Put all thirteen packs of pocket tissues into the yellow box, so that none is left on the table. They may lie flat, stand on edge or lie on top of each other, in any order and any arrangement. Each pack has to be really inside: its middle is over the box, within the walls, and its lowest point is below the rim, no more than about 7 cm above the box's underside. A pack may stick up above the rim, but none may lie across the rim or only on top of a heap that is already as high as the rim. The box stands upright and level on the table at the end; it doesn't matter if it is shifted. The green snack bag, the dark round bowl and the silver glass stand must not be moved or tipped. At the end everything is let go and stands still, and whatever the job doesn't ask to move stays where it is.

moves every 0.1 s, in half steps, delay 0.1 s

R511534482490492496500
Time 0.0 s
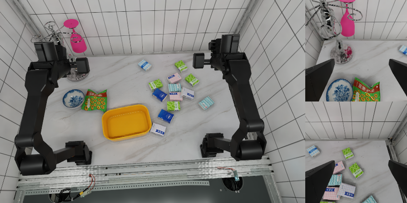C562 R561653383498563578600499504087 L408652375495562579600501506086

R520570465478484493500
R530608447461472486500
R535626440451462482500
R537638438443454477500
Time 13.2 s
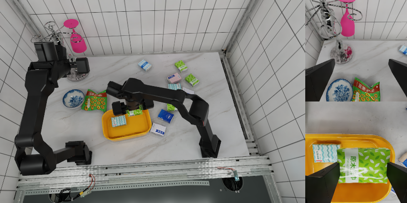C562 R472701338496599514598501522063 L408652375495562579600501506086

hold
hold
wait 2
R498526498
R498548500
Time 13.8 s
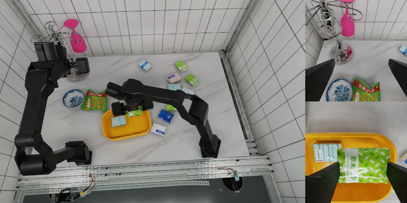C562 R473703338496599514598501522063 L408652375495562579600501506086

R498568500
R498576500
R496568502
R498558502
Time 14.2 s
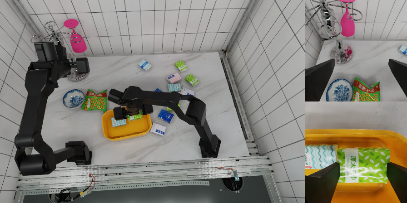C562 R472717338496599514598500522063 L408652375495562579600501506086

R498540500
R500530500
R500516500500500500516
R502510500500500500516
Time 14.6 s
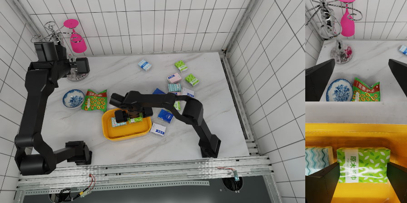C562 R472723338496599514598501522069 L408652375495562579600501506086

R500502500500500500510
hold
hold
hold
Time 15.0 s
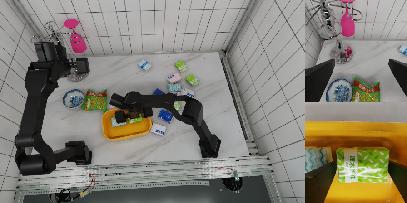C562 R472723338496599514598501522078 L408652375495562579600501506086

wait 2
R502462500
R504424500
R538398510500502500508
R571394519498504500508
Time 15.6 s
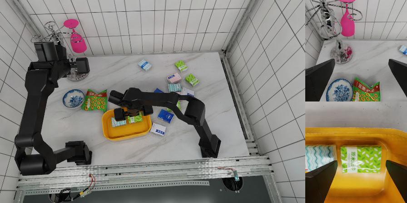C562 R474711338496599514598501522083 L408652375495562579600501506086

R608440535494510500500
R632484542492514498500
R646510543488518497500
R644508545488518497500
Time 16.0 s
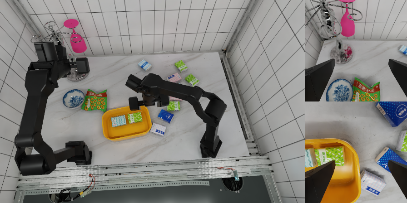C562 R499704346499600509599500513086 L408652375495562579600501506086

R632516542490516500500
R624526540490516498500
R587534528494510500500
R555536519496506500500
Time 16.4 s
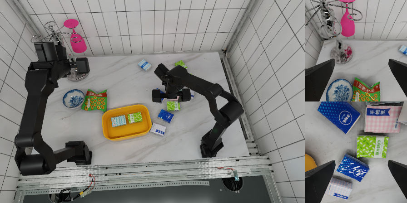C562 R524708354500600502600500502086 L408652375495562579600501506086

R524524507
R508508502
hold
hold
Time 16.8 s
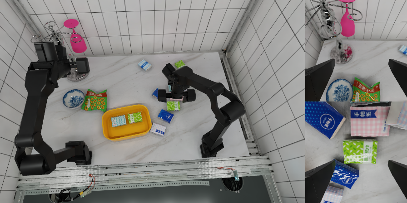C562 R526711355500600501600500501086 L408652375495562579600501506086

hold
R500522502
R498544504
R500556504500498500500
R498554504
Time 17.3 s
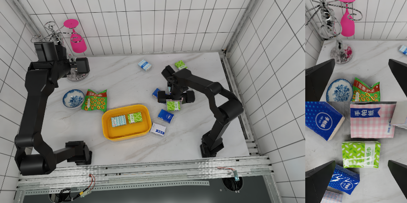C562 R526718355500600502600500501086 L408652375495562579600501506086

R500542502
R498528502
R500514500500500500495
R500508502500500500495
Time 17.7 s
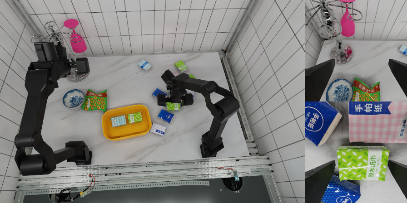C562 R526724356500600502600500502083 L408652375495562579600501506086

R500504500500500500492
R500502500500500498492
R500500500500500500492
R500500500500500500492
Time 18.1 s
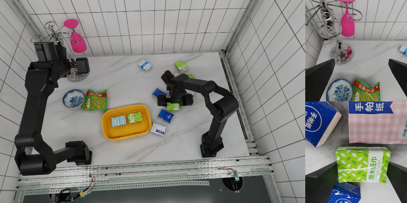C562 R526724356500600501600500502070 L408652375495562579600501506086

R500500500500500500495
R500500500500500500492
R500500500500500500495
R500466498500500500495
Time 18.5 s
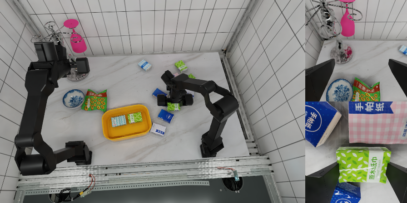C562 R526724356500600501600500502064 L408652375495562579600501506086

R498432496500500500492
R465408478500496500495
R436404459498494500495
R406420446500492502495
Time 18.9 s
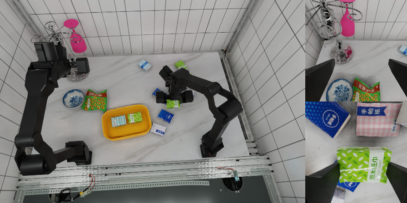C562 R519709352500600501600500505063 L408652375495562579600501506086

R393442439500492502506
R383466434498490500500
R381478434498490500500
R381492434498488500500
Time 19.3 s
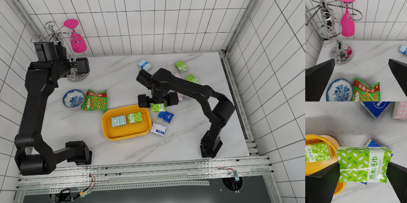C562 R497700340500600501599500511063 L408652375495562579600501506086

R379500434500488502500
R379504434500490500500
R377504434500490500500
R387502439498492500500
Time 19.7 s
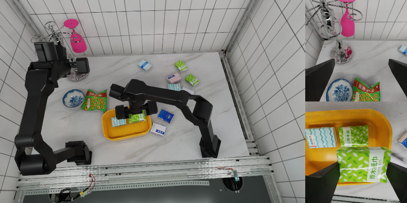C562 R472701327499600501598501518063 L408652375495562579600501506086

R397502443500494500500
R422502458500496500500
R443500471
R475500487
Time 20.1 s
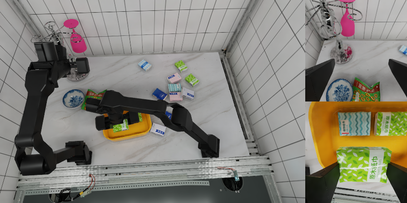C562 R455702318499600500597500522063 L408652375495562579600501506086

R492502496
hold
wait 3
R500524498
R500546500500498500500
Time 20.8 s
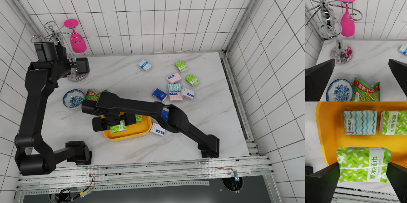C562 R454703317500600500598500522063 L408652375495562579600501506086

R500568502500496500500
R498572502
R498564500
R498554500
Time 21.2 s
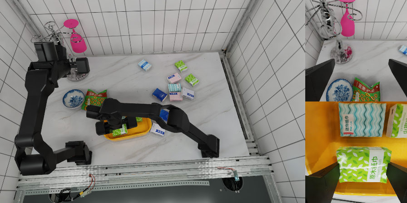C562 R454717317500600500597500524063 L408652375495562579600501506086

R500538500
R500530502
R500516500500498500517
R500508500500498500517
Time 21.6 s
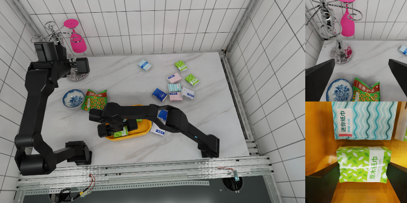C562 R454723317499600500597500524070 L408652375495562579600501506086

R500502500500500500509
hold
hold
hold
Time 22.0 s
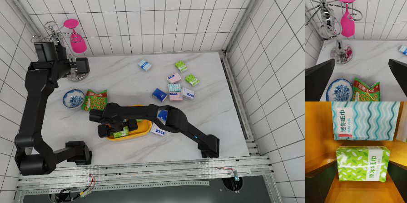C562 R454723317499600500597501524078 L408652375495562579600501506086

R502466500
R504430500
R528400509500502500509
R555392519500506500509
R593436534500522500500
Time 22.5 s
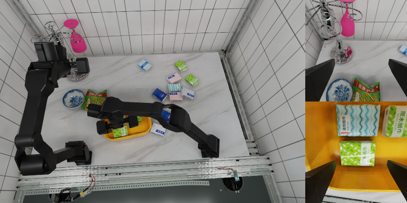C562 R459706319499600500598501522088 L408652375495562579600501506086

R620480544498536500500
R634510550498550498500
R630506550500554500500
R630510548500556500500
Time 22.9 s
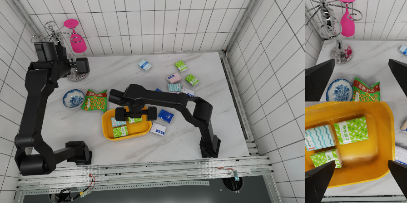C562 R484703328499600500600501492085 L408652375495562579600501506086

R632512548498556500500
R620520546500548500500
R608526543500540500500
R577534528500526500500
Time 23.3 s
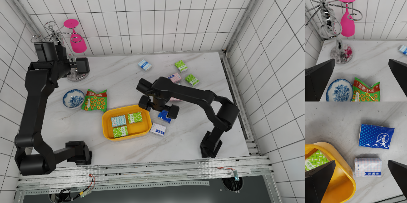C562 R508706337499600501591501459085 L408652375495562579600501506086

R551536520500518500500
R520522509500508500500
R508508502
hold
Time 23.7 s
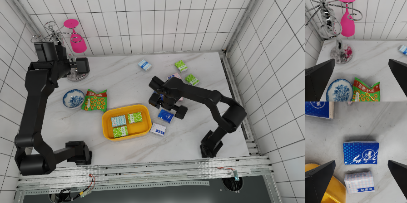C562 R514711340499600501588501452085 L408652375495562579600501506086

hold
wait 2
R500522500500498500500
R498544500
R500556500
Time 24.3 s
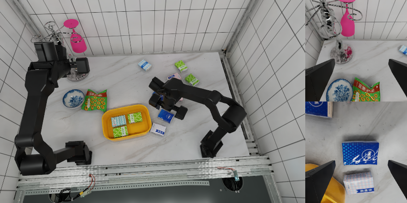C562 R514715340499600501588501452085 L408652375495562579600501506086

R500554502500498500500
R498540502
R500530500
R498516500500500500495
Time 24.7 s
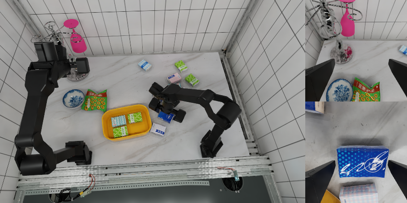C562 R514723340499600501588501453085 L408652375495562579600501506086

R500510500500500500495
R500504500500500500492
R500502500500500500492
R500500500500500500492
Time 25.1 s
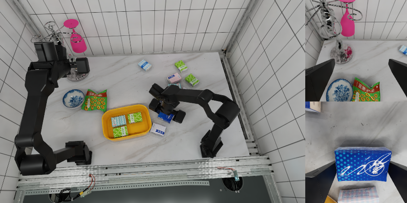C562 R514724340499600501588501453070 L408652375495562579600501506086

R500500500500500500492
R500500500500500500495
R500500500500500500492
R500500500500500500495
